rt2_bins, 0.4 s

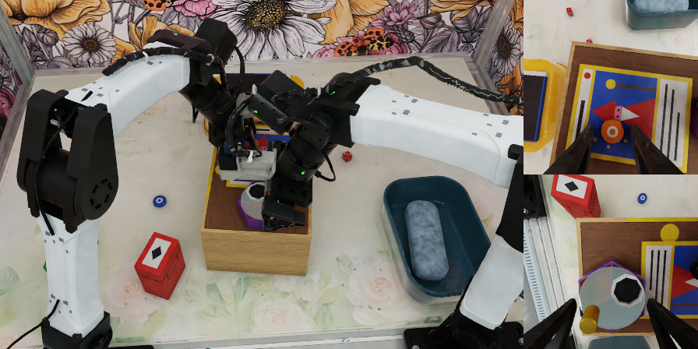R 207 2 167, 5 34 -94, 99 -14 0, 92. L 350 29 156, 1 -51 -86, -100 -1 -1, 47. Camera -240 47 813, 61 -4 -79, -6 -100 0

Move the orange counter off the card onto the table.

0 128 128 128 129 128 128 159 127 128 129 128 128 128 255
